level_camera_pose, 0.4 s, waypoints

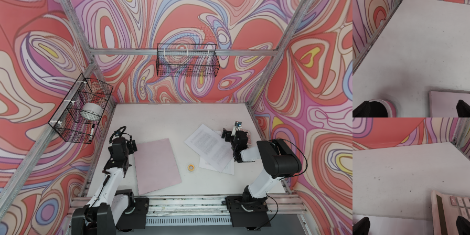R 376 790 535, 13 35 93, 99 0 -14, 96. L -302 753 407, -29 58 76, 94 3 34, 96. Camera 873, 1 78 63, 100 -1 0
R594697384513535593599500486096 L425688352471558576594503534096

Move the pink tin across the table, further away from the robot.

L419691341472569567592500539096
